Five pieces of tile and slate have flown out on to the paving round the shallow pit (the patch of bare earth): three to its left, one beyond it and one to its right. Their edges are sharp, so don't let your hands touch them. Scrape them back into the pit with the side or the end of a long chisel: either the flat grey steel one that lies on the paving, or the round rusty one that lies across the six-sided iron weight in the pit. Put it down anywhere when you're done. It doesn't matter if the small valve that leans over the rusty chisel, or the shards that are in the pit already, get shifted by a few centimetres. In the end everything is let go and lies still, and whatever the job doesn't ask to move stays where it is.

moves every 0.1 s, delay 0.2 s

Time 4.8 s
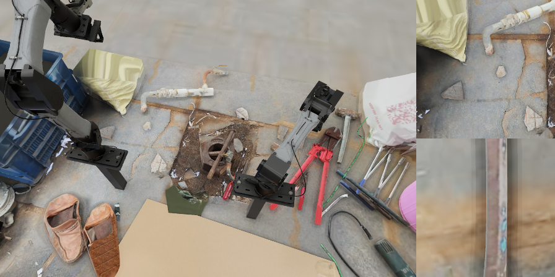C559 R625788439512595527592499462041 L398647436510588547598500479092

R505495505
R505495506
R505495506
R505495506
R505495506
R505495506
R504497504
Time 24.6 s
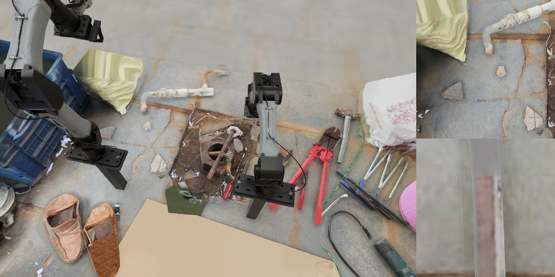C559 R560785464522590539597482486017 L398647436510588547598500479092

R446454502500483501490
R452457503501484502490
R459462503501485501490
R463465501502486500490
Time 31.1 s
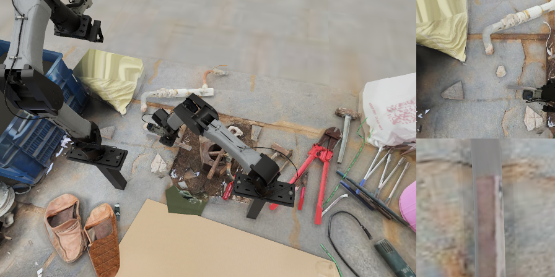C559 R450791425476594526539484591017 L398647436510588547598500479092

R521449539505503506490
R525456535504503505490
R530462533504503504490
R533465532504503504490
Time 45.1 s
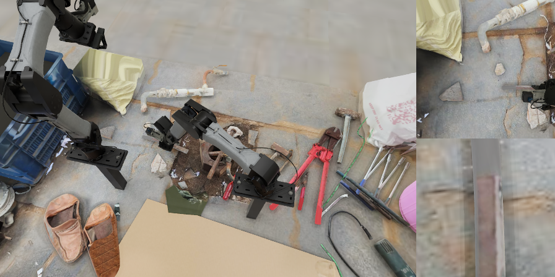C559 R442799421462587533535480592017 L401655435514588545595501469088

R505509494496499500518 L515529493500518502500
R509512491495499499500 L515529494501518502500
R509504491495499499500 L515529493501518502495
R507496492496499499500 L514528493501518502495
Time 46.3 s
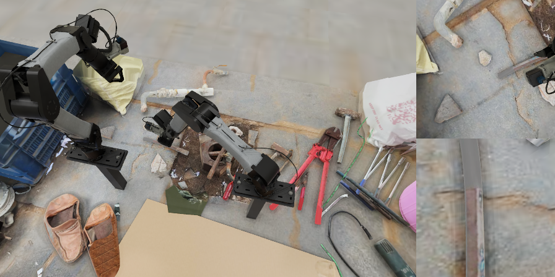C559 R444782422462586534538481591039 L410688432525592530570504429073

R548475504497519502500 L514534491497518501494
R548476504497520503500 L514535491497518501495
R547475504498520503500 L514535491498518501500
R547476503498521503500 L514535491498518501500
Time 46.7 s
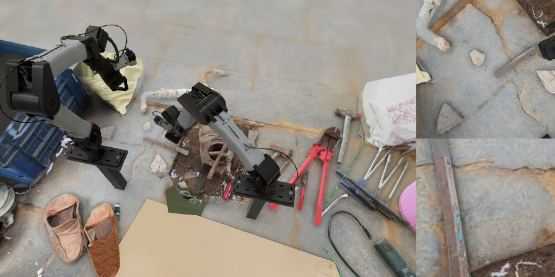C559 R457775422467586538552483584039 L414699431527593524558504419067

R548476502498521503500 L514535490497518501500
R548476502498521504500 L514534490497518501500
R549476502498521504500 L514534489497518500492
R549477501498521503500 L513534490497518500492
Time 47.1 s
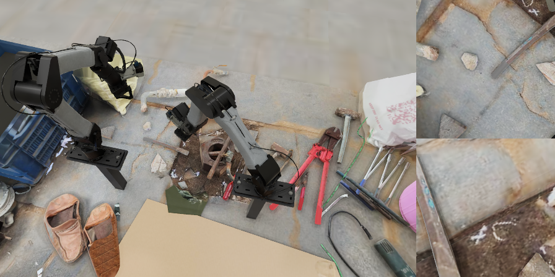C559 R473768422474587543569486571039 L417711430528594518542504409065

R548478500498520503500 L513535489497517501500
R548478499498520503500 L513535489497517501500
R548479498497520503500 L513534488497517501500
R549480497497520503500 L512534488497517501494
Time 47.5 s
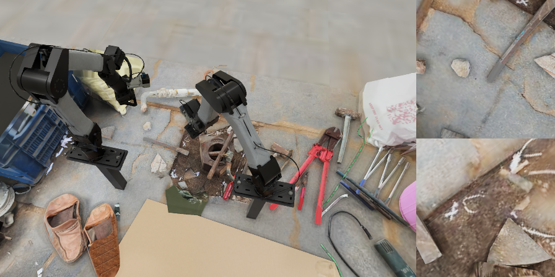C559 R485763423480587545580488559039 L421721429529595512529504404060

R549481495497520502500 L511534488497518501494
R550482493496520502500 L510535488497517501495
R550482492496520502500 L510535488497517502500
R550482493497520502500 L511533491498517502500
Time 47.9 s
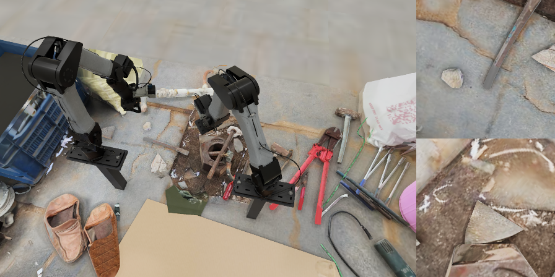C559 R498757423486588546590492543039 L424731428528596507513503401053

R550482492497520502500 L511532496500517503500
R549483491497520502500 L511534497500518503494
R548483491497520503500 L511537498500518504494
R547484489496519503500 L512538499500518503494
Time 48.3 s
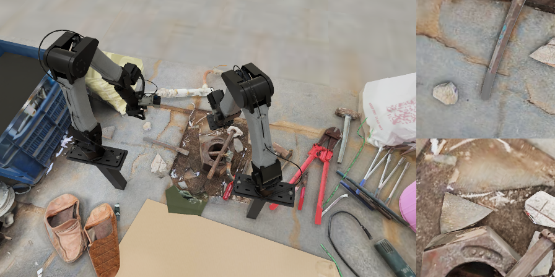C559 R512750423493588546597494525039 L427743427526596501497501400050

R546485487495519504500 L513539499501517502500
R544487484494518505500 L513539498500515502500
R542488483494518507500 L512539496499514502500
R526491491497512505500 L512540496499512501500
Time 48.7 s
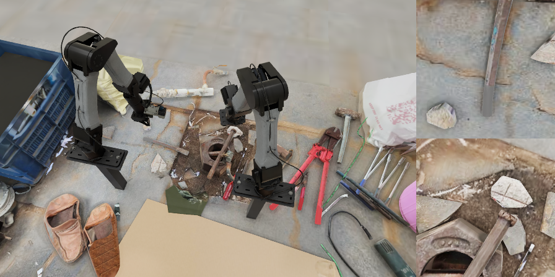C559 R529744422501590544600497503039 L432758426523597495479500402044

R510494500501506502500 L511540496500510501500
R499497504502502500500 L510537495500509501500
R499497503 L506524496499506501500
R500498503 L505520497500504500500
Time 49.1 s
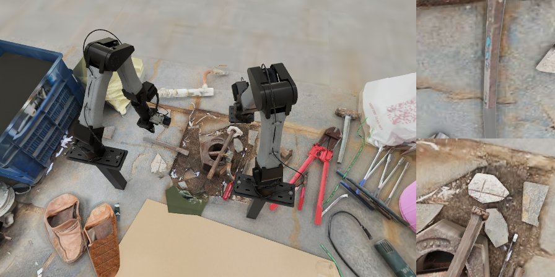C559 R533742422503590544600499496039 L435769425522597492470499405044

L506519500
L505521497
L504519495
L504516497
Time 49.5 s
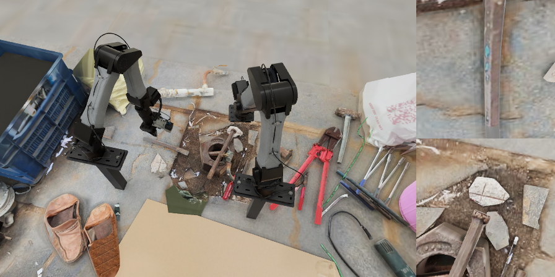C559 R533742423503590544600499495039 L437776424522597492468500405044

L504513498
L503512498
L502510497
L502511498
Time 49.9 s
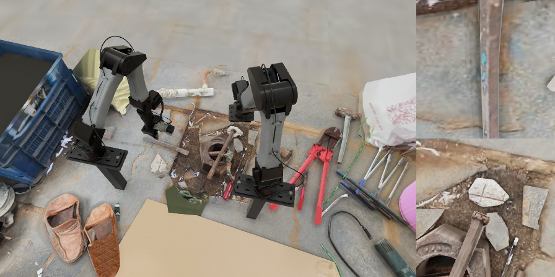C559 R533742423503589545600499494039 L437779424522597492466500406044

R500501498 L502511498
L502510498
R501501498 L501507498
R501501498 L501504498
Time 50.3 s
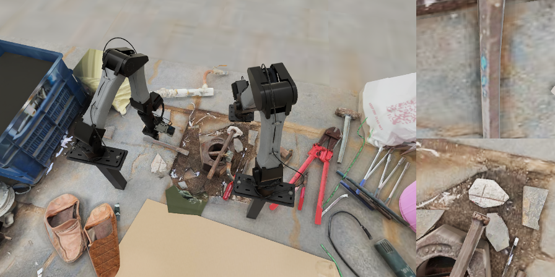C559 R533742423503589545600499494039 L438782424522597492466500406044

R501501498 L501503499
R501501498 L501503498
R501501498 L501503498
R501501498 L501503498
R501501498 L501503499
R501501498 L501503499
R501501498 L500503498
R501501498 L500503498
R501501498 L500503498
R501501498 L500503498
R501501498 L500503498
L500503498
L500503498
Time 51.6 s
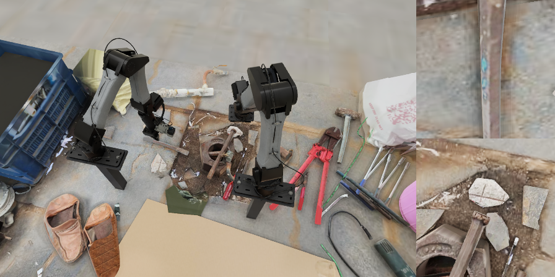C559 R533742423503589545600499494039 L438782424522597492466500406044

L500503498
L500503498
L500502499
hold
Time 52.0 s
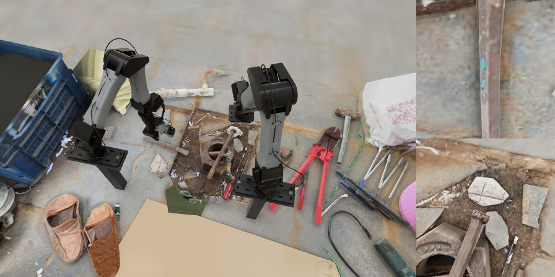C559 R533742423504589545600499494039 L438782423522597492467499406044

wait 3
L503512497499500500500
L506523495
L505520493
L504519493497500500500
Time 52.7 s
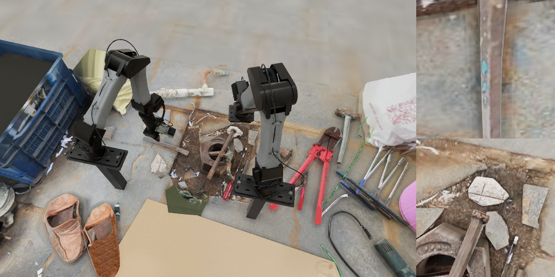C559 R533742423504589544600499494039 L439786424522597492466500406044

L505517497
L506518498
L504512495
L504510496
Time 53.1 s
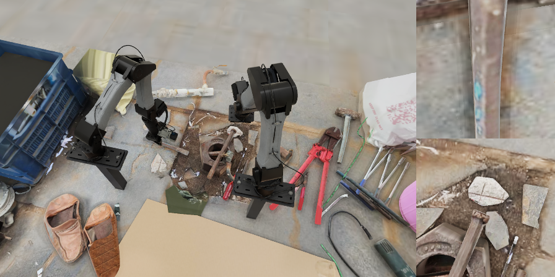C559 R533742423504589544600499494039 L440793422521597491466498406044

L504508498
L504509498
L502507497
L502506497
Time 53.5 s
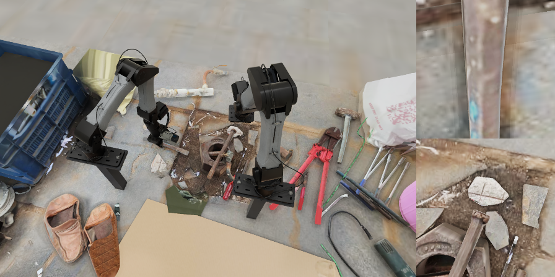C559 R533742423504589544600499494039 L441796421521597490466498406044

L503506498
L502502500500501499500
L502500501
L502500501
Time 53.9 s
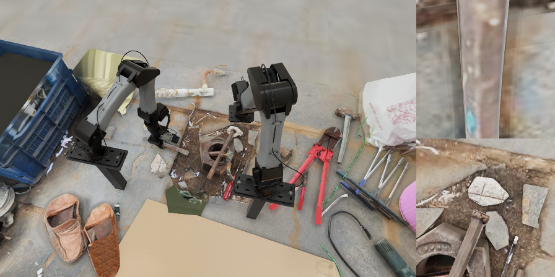C559 R533742423504589544600499494039 L441798421521597490467498406044

L502500501
L502500501
L502500501
L502500501
L502500501
L502500502
L502500501
L502500501
L502500501
L502500501
L502500502
L502500502
L502500501501501499460
L502500501501501499460
L500500499500501500480
L500500499500501500483
L500500500500501500483
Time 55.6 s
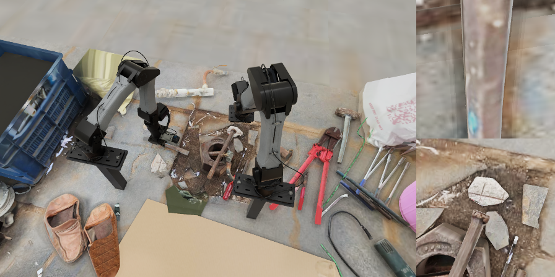C559 R533742423504589545600499494039 L441798422521597491467498406018

L500500500500501500483
L501487503501501499490
L501474507502502498490
L500461509502498498490
L502448514504495496490
L505454518506487494490
L504466518506480494490
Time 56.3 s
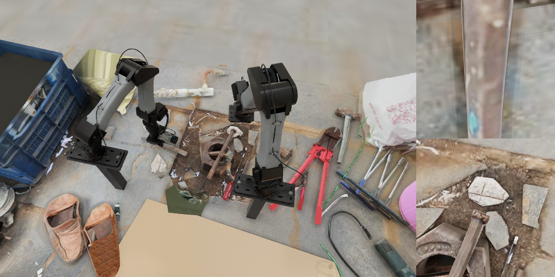C559 R533742423504589545600499494039 L439790420520598491468498405018

L499480513504474495490
L496485509502472496490
L494489503501471497490
L494492501501471497490
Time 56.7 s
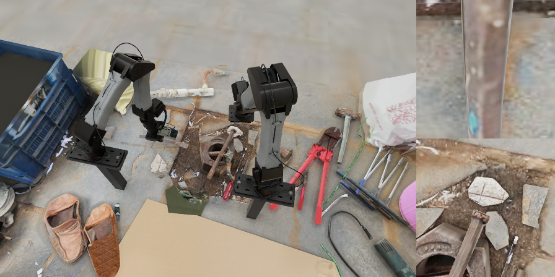C559 R533742423504589545600499494039 L438787421523597499485503401018

L494494500501471497490
L493497496500472498490
L491497495499471498490
L490498494499471499490
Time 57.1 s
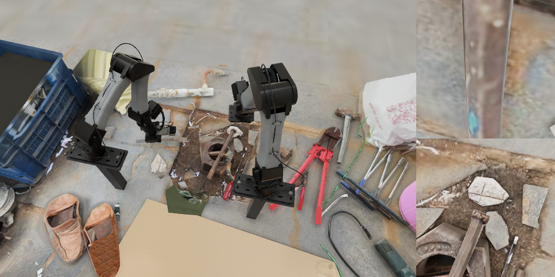C559 R533742423504589545600499494039 L436786421524597510513507401018

L491497495500471499490
L492496498501471499490
L491496499501471498490
L490496499502470499490
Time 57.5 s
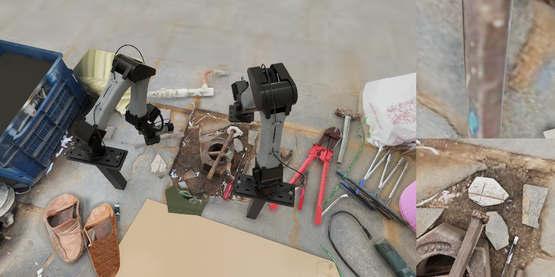C559 R533742423503589545600499494039 L433786419521596518543507410018

L489496499502470499490
L489496499502470499490
L488496500503470499490
L489496501503470499490
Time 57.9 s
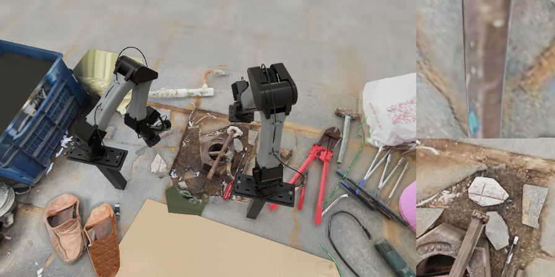C559 R533742423503589545600499494039 L432786418517596524563508423018

L488496500503470500490
L487495501503470500490
L491498505505471499490
L494501509506473499490
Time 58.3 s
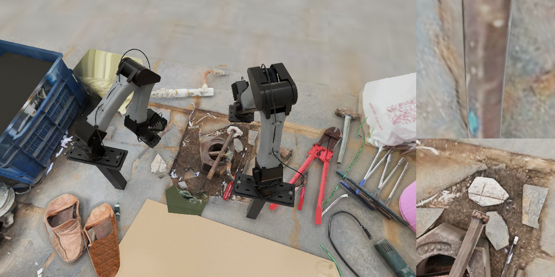C559 R533742423503589545600499494039 L430786417511595529582508443018

L496502510506478500490
L498502510505485500490
L497502508504490501490
L496504506503493502490
